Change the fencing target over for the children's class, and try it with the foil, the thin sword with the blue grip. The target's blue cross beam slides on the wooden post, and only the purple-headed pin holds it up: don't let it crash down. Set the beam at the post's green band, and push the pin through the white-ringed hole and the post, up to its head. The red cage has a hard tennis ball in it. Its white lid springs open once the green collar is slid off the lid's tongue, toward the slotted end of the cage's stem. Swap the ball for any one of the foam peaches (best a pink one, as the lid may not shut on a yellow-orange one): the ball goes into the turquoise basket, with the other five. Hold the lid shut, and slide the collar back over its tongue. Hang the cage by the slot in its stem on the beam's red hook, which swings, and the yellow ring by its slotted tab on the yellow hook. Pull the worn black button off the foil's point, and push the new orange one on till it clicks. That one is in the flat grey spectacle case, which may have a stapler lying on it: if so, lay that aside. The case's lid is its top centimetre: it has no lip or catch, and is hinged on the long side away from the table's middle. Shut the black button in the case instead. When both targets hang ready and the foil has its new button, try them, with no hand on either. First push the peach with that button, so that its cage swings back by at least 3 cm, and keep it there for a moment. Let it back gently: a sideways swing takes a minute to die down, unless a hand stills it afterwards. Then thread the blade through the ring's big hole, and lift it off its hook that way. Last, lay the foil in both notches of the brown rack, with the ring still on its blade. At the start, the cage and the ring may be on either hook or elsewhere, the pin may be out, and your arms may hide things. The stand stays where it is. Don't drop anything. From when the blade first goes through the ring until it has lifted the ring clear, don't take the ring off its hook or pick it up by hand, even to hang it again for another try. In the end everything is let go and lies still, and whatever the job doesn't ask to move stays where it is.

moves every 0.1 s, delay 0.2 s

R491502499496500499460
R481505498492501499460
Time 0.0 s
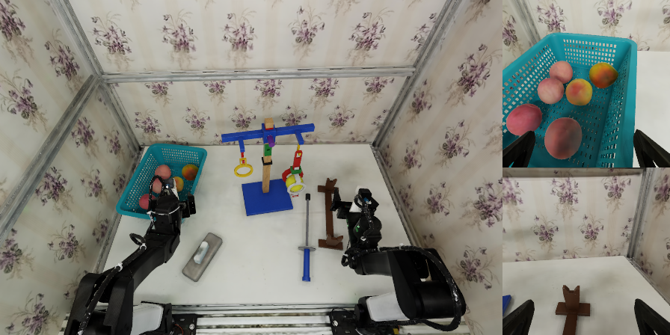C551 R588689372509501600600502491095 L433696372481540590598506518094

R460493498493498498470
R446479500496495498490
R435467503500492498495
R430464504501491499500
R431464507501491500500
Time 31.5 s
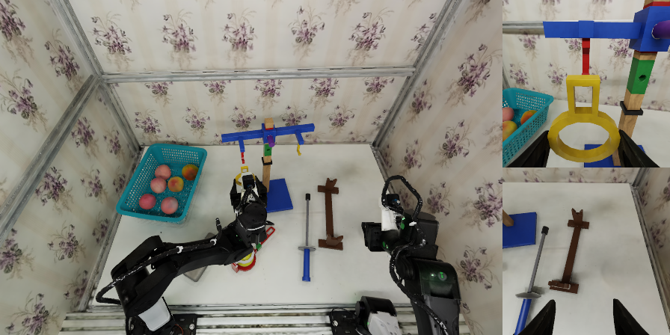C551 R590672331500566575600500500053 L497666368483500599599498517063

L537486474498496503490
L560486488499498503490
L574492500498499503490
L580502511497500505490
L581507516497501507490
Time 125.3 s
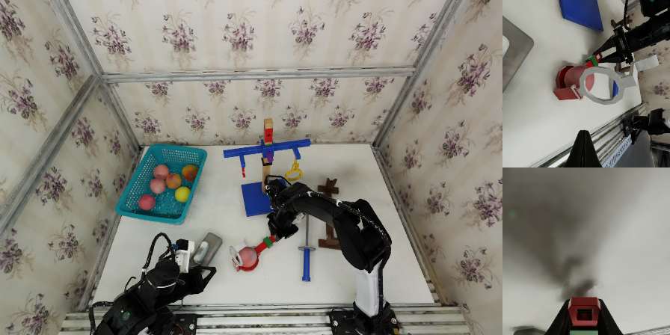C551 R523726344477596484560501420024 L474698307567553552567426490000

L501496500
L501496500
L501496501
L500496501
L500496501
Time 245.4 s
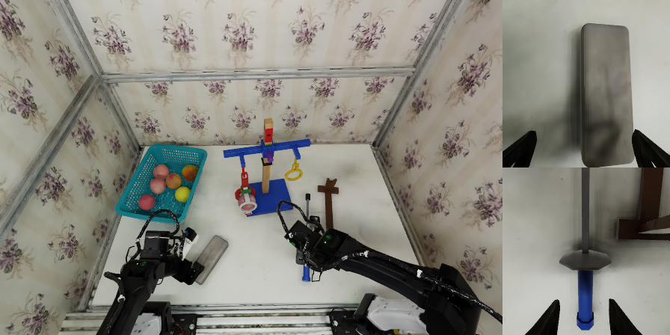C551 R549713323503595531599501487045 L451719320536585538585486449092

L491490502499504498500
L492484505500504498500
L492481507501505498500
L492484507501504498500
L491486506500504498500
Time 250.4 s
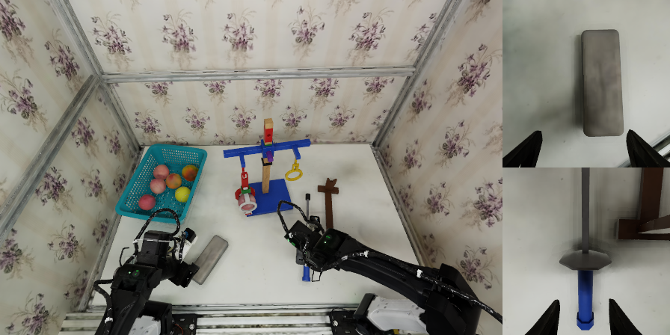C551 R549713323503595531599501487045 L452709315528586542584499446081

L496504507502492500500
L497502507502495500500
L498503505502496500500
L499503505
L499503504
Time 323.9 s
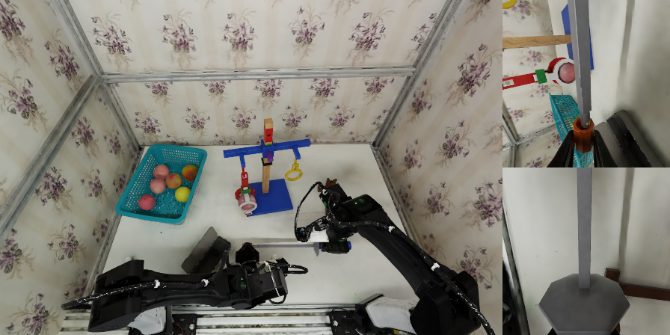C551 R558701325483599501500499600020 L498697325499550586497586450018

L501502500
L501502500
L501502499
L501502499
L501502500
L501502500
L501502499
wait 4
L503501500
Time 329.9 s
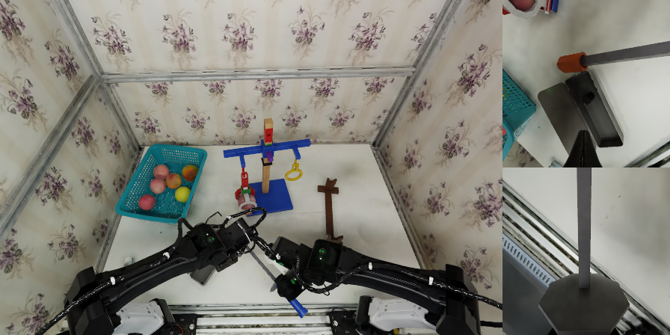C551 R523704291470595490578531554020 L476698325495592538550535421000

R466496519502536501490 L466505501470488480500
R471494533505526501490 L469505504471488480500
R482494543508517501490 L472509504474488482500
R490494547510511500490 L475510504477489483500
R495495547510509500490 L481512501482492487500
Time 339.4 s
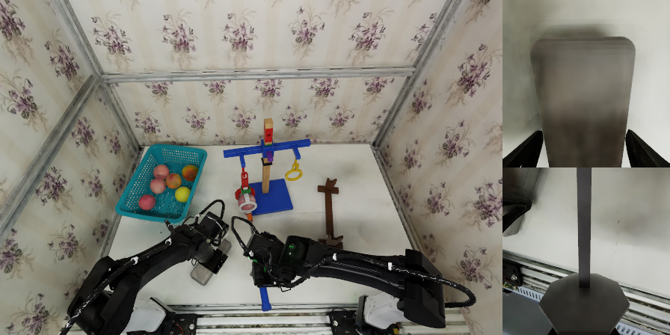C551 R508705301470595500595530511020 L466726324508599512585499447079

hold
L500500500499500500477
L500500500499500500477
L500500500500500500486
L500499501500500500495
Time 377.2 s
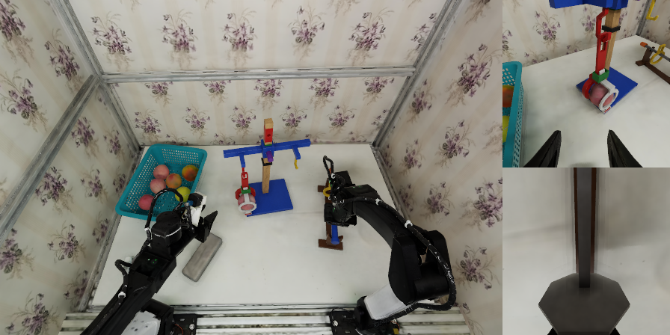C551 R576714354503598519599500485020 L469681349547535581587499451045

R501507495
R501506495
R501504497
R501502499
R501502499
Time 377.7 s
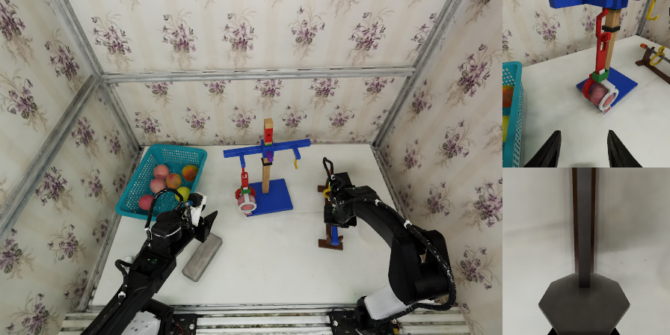C551 R576715353503598518599500485020 L469681349547535581587499451045

R501502499
R500502499
R500502499
R501503495498500499525
R502503492497500499525
R503491486495500499518
R502477482493500499500
R501464482493500499500
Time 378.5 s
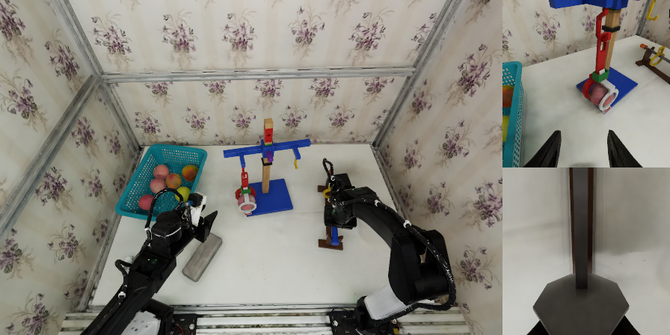C551 R576716353504598518599499485043 L469681349547535581587499451045

R500452484495500500500
R499445487
R499443485497500501500
R497448492500500501500
R496453498503500502500
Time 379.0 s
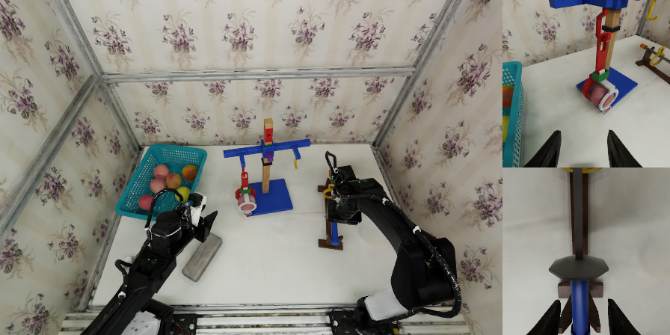C551 R577704351505599516599498485044 L469681349547535581587499451045

R496469497
R497481494
R497490491
R497491491
R497490493
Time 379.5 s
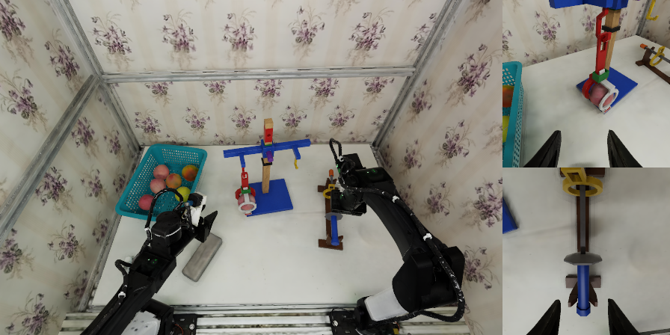C551 R577692353504598520599499485044 L469681349547535581587499451045

R497490494
R497491495
R497493496
R498497497
R498499499
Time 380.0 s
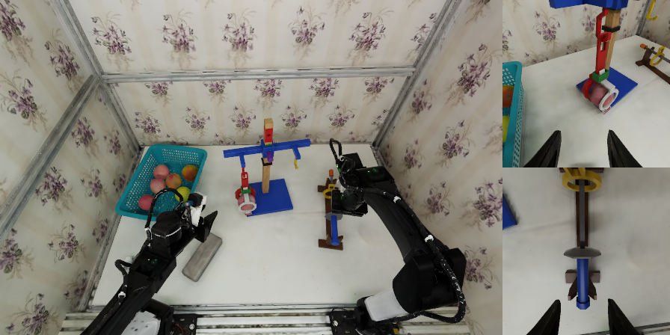C551 R576691351504598519599499485044 L469681349547535581587499451045

hold
hold
hold
hold
hold
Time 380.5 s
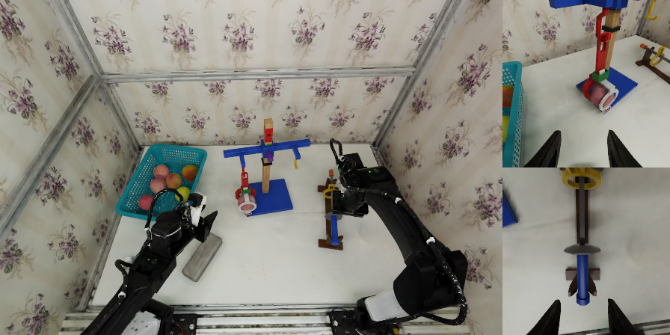C551 R576690350504598519599499485044 L469681349547535581587499451045

hold
hold
hold
hold
hold
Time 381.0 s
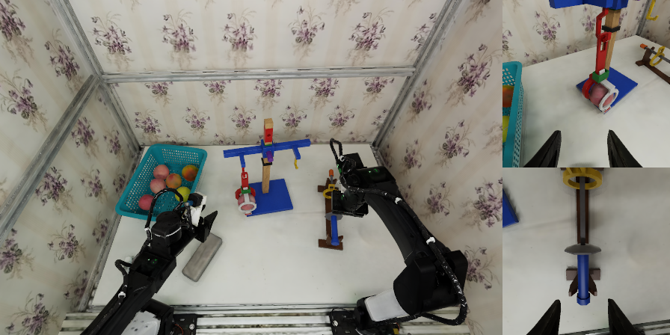C551 R576690350504598519599499485044 L469681349547535581587499451045

hold
hold
hold
hold
hold
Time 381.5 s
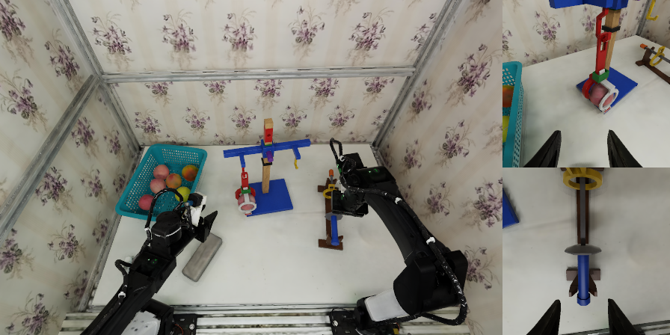C551 R576690351504598519599499485044 L469681349547535581587499451045

done
